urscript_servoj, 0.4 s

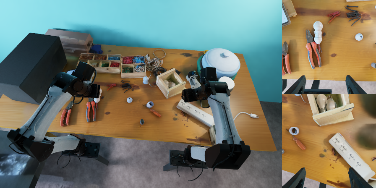R joints 2 76 77 -68 -8 -14, 292 -276 227, 37 16 -91, 30 -95 -4, 73. L joints -20 71 80 -77 -7 -21, 249 245 248, 37 1 -93, 4 -100 1, 66. Camera -133 -33 935, 50 3 -86, 8 -100 2
servoj([0.0361, 1.3257, 1.3391, -1.1925, -0.1438, -0.2401]) # right
rq_move(59) # right
servoj([-0.3411, 1.2475, 1.3880, -1.3512, -0.1250, -0.3626]) # left
rq_move(77) # left

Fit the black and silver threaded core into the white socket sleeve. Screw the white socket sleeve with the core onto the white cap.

servoj([0.1590, 1.3811, 1.2345, -1.0429, -0.2021, -0.3003]) # right
rq_move(83) # right
servoj([-0.5783, 1.2880, 1.3253, -1.3048, -0.2330, -0.6843]) # left
rq_move(111) # left
